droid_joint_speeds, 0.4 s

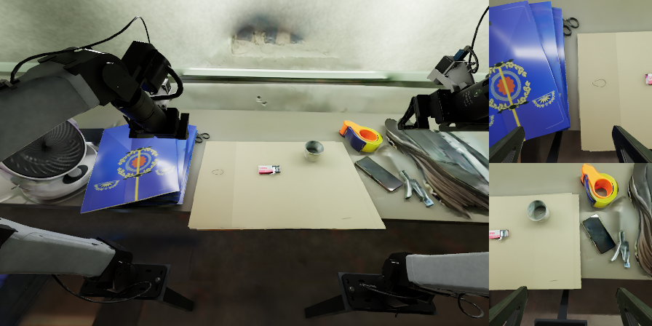R joints -12 77 99 -84 -6 -11, 274 -372 318, 48 1 -88, 0 -100 -1, 92. L joints -22 79 82 -67 -11 -20, 304 239 249, 48 1 -87, 0 -100 -1, 92. Camera -88 17 582, 66 3 -75, 4 -100 0

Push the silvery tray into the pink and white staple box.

[0.00, 0.00, 0.00, 0.00, 0.00, 0.00, 0.00, -0.32, 0.22, -0.01, 0.17, -0.15, -0.30, 0.00]
